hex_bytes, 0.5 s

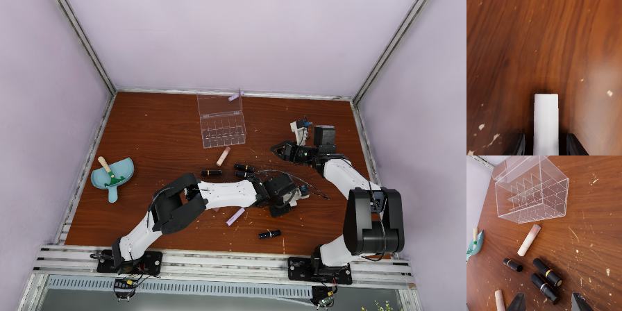R 168 773 479, -71 52 48, 67 70 24, 37. L 203 885 314, 53 84 12, 22 0 -98, 36. Camera 898, 1 86 51, 100 -2 0

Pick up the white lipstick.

8008008008008008009768017F580380B802801C92
